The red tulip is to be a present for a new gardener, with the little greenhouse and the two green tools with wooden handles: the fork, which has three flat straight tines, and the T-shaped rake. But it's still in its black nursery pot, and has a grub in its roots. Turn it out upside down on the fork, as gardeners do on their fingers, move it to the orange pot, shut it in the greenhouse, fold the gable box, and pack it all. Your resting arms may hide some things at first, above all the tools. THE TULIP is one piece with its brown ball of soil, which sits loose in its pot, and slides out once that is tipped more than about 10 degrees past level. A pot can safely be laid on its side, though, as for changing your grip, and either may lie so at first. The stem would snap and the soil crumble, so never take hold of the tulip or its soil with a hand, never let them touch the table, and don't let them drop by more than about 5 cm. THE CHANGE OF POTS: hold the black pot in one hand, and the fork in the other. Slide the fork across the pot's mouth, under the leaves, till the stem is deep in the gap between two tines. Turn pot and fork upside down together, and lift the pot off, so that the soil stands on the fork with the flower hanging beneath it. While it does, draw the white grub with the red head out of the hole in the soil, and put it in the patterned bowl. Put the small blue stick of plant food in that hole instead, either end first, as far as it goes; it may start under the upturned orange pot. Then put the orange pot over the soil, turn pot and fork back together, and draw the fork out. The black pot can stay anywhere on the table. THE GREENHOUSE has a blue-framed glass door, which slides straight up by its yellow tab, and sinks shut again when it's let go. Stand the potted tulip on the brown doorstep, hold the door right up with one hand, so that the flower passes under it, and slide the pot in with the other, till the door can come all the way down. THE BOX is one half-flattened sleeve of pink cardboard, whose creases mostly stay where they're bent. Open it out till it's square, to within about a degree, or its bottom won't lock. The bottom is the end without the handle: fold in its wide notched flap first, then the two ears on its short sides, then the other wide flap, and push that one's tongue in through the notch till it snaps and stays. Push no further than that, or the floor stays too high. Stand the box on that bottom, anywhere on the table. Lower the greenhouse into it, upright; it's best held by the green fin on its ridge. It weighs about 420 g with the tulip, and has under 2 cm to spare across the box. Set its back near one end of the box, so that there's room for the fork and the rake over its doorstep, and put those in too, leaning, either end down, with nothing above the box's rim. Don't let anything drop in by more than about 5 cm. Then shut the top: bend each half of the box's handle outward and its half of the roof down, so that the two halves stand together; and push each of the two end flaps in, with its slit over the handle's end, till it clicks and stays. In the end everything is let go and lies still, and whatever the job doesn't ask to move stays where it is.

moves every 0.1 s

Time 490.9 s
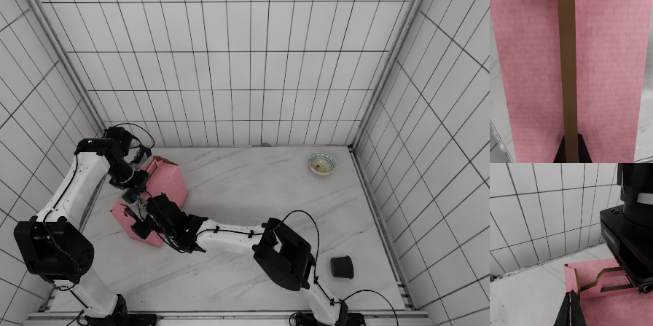C549 R410667351412523541542502591000 L413676375507597523596500471006

R500516521499503497500
R500516522499503497500
R500515520499503497500
R499514517499502497500
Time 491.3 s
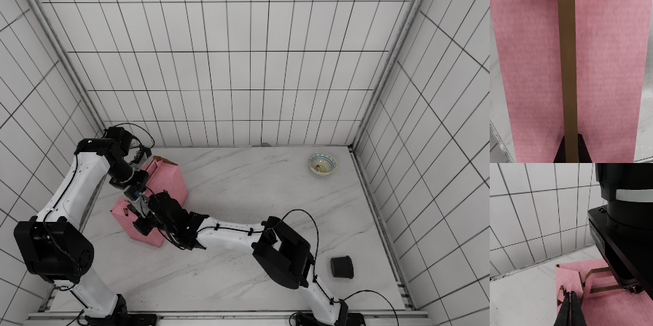C549 R411668354412522543544502590000 L413676375507597523596500471006

R499514514499501497500
R498515511499501497500
R498516507499500497500
R497516503499500497500
R497513494499498497500
R496511487499497497500
